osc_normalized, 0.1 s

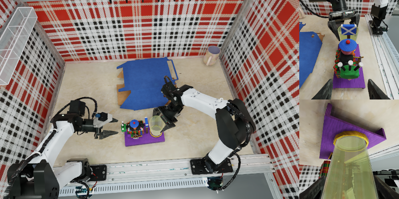R 198 -56 105, -31 56 -77, -86 -50 -2, 76. L 177 146 164, 5 -92 -40, -100 -6 1, 57. Camera -111 3 874, 51 -3 -86, -6 -100 0

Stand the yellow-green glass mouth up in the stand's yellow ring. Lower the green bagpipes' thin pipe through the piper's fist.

[0.002, -0.003, 0.000, 0.000, 0.000, 0.000, -0.39, 0.000, 0.000, 0.000, 0.000, 0.000, 0.000, -0.24]
